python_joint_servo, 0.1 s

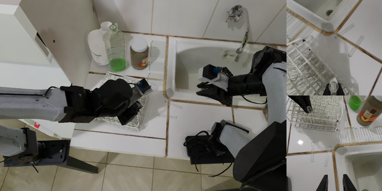R joints -26 58 42 -80 -47 -107, 155 -249 148, 25 69 -68, 96 -25 10, 23. L joints -72 84 42 -6 -6 -8, 132 -45 86, 31 -60 -74, -89 -46 1, 10. Camera -113 -43 685, 43 -3 -90, -4 -100 1
right.servo_j([-0.456, 1.016, 0.731, -1.398, -0.813, -1.864])
right.gripper.move(0.023)
left.servo_j([-1.263, 1.465, 0.734, -0.104, -0.112, -0.136])
left.gripper.move(0.010)

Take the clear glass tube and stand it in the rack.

left.servo_j([-1.263, 1.465, 0.733, -0.103, -0.113, -0.133])
left.gripper.move(0.023)
